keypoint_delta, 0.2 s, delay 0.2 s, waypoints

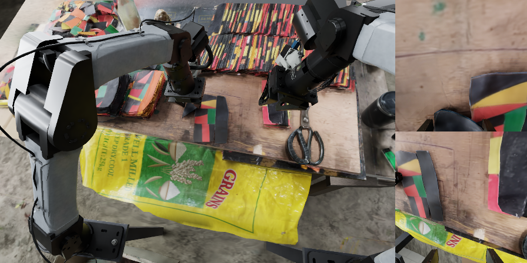R 148 460 272, -37 93 3, 92 37 -11, 47. L -54 556 337, 12 99 -4, 97 -13 -21, 47. Camera 576, -6 91 40, 100 7 0

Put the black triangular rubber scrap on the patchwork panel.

R500500500504502500496498500 L502482504502500507511501506
